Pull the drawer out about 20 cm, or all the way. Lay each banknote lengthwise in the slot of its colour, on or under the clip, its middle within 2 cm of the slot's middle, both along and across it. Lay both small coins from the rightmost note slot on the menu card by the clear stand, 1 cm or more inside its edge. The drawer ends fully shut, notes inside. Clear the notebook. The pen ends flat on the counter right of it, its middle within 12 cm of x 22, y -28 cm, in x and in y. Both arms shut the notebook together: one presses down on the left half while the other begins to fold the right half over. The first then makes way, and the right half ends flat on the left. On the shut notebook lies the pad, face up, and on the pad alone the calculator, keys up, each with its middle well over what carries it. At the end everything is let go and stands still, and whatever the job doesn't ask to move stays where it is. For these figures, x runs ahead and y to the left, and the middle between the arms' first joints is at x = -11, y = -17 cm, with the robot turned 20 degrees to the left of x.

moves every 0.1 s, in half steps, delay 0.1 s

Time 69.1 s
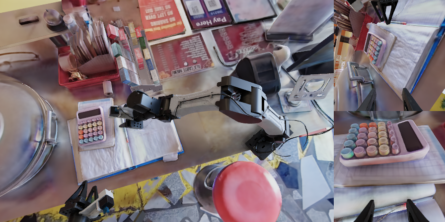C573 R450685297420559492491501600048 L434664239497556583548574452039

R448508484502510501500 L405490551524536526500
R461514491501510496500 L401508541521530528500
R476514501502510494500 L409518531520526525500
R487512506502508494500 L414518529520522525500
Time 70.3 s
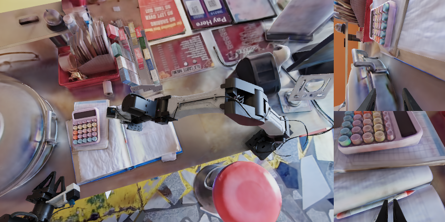C573 R455685297429571499501502600005 L402673245497547588527585456039

R554484542504516489500 L505496508503508499500
R529478526504510495500 L504498506
R508466518506506502500 L504502500
R498458516504506506500 L503504499
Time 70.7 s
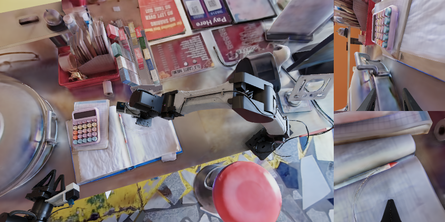C573 R464688302437578503508502600000 L403672247501545589525586456039

R496456516505506508500
R496456516505506508500
R496456516505506508500
R494458515503504508500
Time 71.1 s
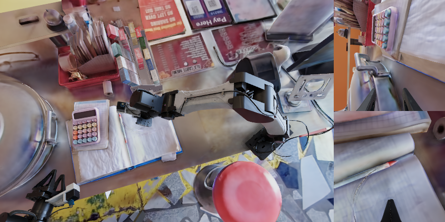C573 R465687302437578504508501600000 L403672247501545589525586456039

R496470511502502505500
R499488508
R500500504
hold
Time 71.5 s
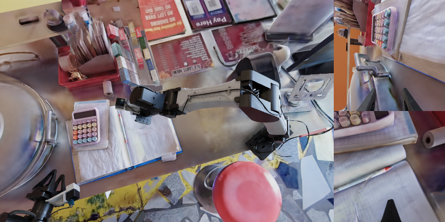C573 R464682304435576506510500600000 L403672247501545589525586456039

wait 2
R496500499
R496500500
R496500499
R496500499
hold
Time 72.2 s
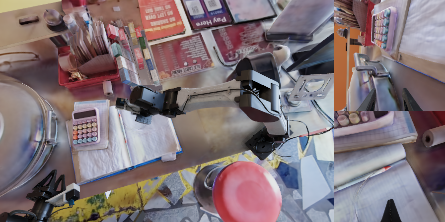C573 R464682304435576506510500599000 L403672247502545589525586456039

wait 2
R498504499
R498504499
R508504497499500502500 L503496503497494497500
R519506495 L509492510495488492500
R546508488500498504500 L523478524489474479484
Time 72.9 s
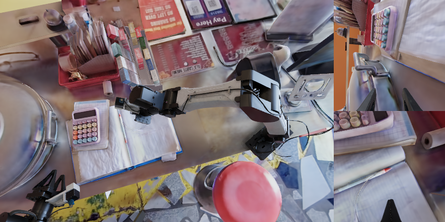C573 R464682304435575506510500599000 L403673246501546589527585455039

R569500484501496509500 L538458536487460467484
R585480479503494520500 L550440554482444457476
R585460475504492529500 L550438558478428446484
R583458474502490533500 L553460568471418437484
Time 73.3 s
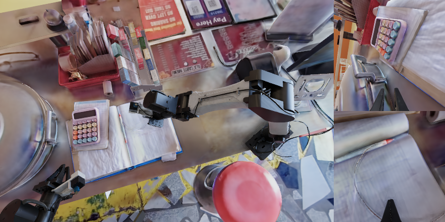C573 R478687302436577506509500600000 L412667254496553585545577454012

R578462475502488533500 L553484568466410433493
R557482486502490529500 L555514579463408434500
R538500495502492522500 L559542585460408433500
R511508500502494518500 L564554589459410435500
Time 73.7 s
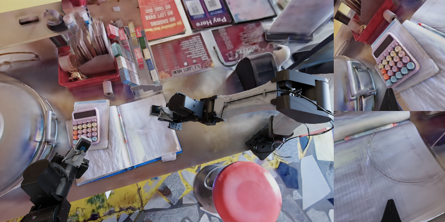C573 R493686298429571504506500600000 L424661272487566574579552467000

R503510499501496513500 L567550592462410438500
R495510496500496511500 L559548581468422449500
R500520496500496506500 L553554563474434458500
R507526494 L536570535479454472500
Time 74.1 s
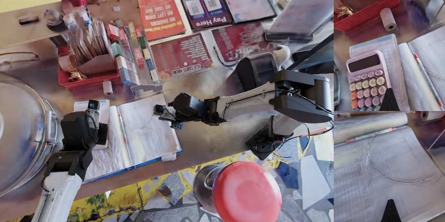C573 R493686299425565504505500600000 L436667292486581557597522493000

R510526495 L523580524484468485500
R510520495 L513572511490482494500
R508518495 L507556509496490500500
R510520495 L503534510501494503500
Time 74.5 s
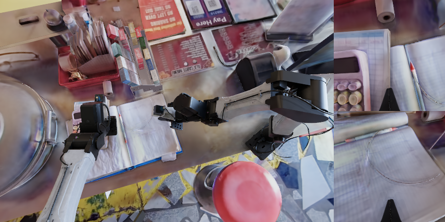C573 R492686299424565504505500600000 L440680296487588547599512506000

R511520494 L502522511505496504500
R510518495 L503518510
R505510498 L503522503
L503522499
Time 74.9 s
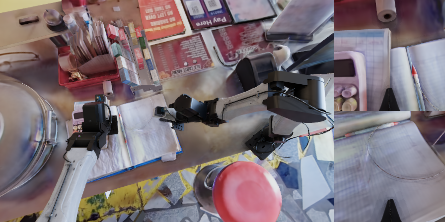C573 R494689299425566503504500600000 L440682298486587548599511508000

L503522497
L505518498
L503518497
L503520497
